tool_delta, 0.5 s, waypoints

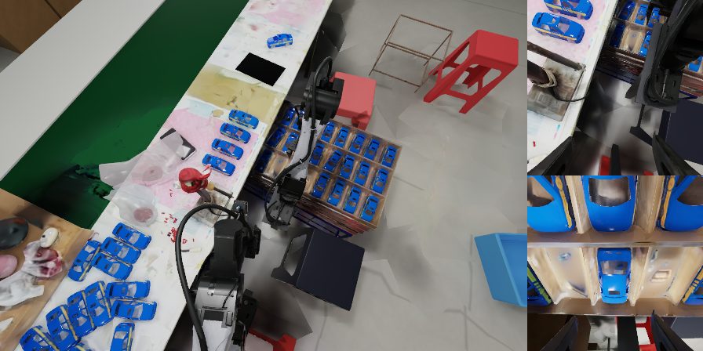R 157 921 434, -9 98 -17, 89 0 -45, 64. L -62 629 81, 9 80 59, 99 -1 -13, 69. Camera 1026, 0 93 36, 100 0 0

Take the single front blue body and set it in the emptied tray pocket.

R498500486500502500501 L500500500500500500501
